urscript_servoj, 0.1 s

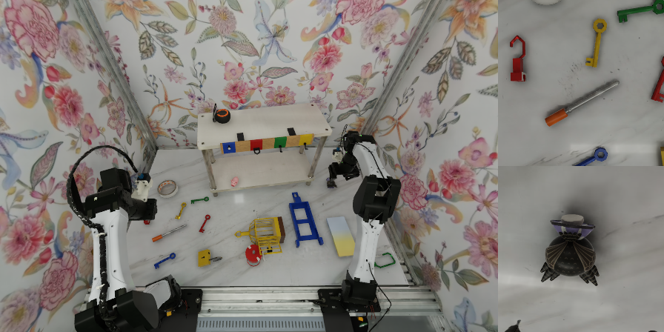R joints -9 136 128 -80 0 -13, 464 -375 85, 4 0 -100, 7 -100 1, 71. L joints 22 67 72 -73 9 21, 236 374 222, 40 -1 -91, -1 -100 1, 28. Camera -110 31 878, 64 1 -77, 0 -100 -1
servoj([-0.1527, 2.3653, 2.2283, -1.3921, 0.0046, -0.2213]) # right
rq_move(61) # right
servoj([0.3845, 1.1726, 1.2630, -1.2817, 0.1622, 0.3596]) # left
rq_move(178) # left

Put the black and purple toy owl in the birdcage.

servoj([-0.1408, 2.4174, 2.2610, -1.4073, 0.0039, -0.2097]) # right
rq_move(62) # right
rq_move(175) # left
